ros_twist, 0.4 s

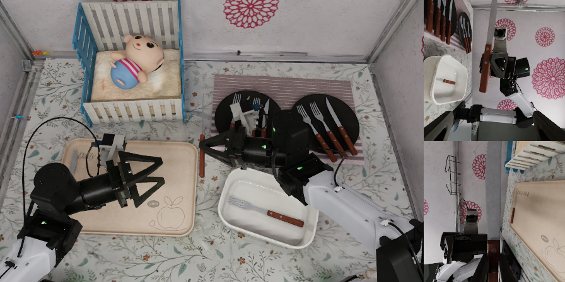R 319 -7 217, 21 96 -21, 8 -23 -97, 13. L 248 93 237, 35 -93 -7, 5 -6 100, 91. Camera 5 0 858, 45 -3 -89, -1 -100 3

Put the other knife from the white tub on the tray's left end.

right_twist: {linear: {x: -0.018, y: 0.009, z: 0.023}, angular: {x: 0.25, y: 0.23, z: 0.12}}
right_gripper: {position: 0.000}
left_twist: {linear: {x: 0.027, y: -0.098, z: -0.003}, angular: {x: 0.00, y: 0.00, z: -0.03}}
left_gripper: {position: 0.092}
